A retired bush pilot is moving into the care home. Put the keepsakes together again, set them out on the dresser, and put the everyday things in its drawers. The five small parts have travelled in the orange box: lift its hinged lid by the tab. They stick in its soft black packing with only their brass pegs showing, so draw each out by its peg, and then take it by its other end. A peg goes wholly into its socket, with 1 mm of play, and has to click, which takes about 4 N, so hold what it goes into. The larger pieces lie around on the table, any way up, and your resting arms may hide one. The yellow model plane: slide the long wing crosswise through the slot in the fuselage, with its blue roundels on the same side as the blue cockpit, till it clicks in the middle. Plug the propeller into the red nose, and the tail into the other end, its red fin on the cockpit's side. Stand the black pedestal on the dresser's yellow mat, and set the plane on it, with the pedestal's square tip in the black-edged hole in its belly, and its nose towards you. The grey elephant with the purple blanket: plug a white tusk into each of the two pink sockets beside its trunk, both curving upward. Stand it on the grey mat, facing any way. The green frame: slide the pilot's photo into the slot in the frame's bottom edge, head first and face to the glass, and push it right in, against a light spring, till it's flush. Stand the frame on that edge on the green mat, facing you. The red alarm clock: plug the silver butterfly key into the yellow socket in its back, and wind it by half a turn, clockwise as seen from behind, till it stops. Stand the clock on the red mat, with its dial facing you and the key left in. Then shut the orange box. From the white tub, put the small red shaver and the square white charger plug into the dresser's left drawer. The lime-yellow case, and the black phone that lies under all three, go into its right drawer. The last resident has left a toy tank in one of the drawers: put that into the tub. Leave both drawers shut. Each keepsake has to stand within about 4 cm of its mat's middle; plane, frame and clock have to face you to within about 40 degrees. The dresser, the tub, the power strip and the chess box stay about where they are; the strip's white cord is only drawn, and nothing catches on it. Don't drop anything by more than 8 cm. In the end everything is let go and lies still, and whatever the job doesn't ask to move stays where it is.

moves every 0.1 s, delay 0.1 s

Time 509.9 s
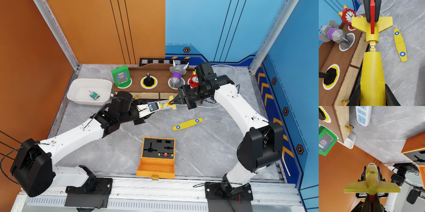C557 R506668360420560504529545416005 L487680359567553551526548416031

R494501499
R494501498 L501499500
R494500498 L502497500
R493500496500500500497 L504495500501501498490
R492499496500499501497 L505492501502501497490
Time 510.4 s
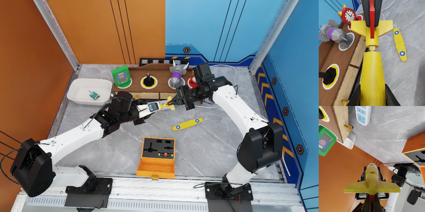C557 R504669359420560505529545416005 L487680359567554551526548416031

R490499494500498502497 L506489501503502497490
R490499493499497502497 L508487501503502496490
R490498492499497502497 L509485501504503495490
R491498492498497503497 L510483501504503495490
R489498491498496503497 L511482501505503494490
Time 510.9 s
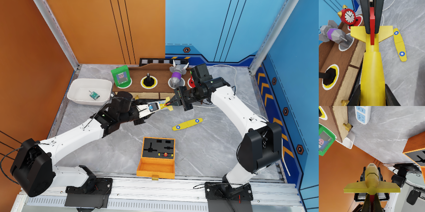C557 R503669359420560505529545416005 L487680359567554551525548416031

R488498490498496503497 L512480501505504494490
R488498490499496503497 L512480501505504494490
R488498490499495503497 L512480501505504494490
R488498490499495503497 L512480501505504494490
R489497490499495503497 L512479501506504494490
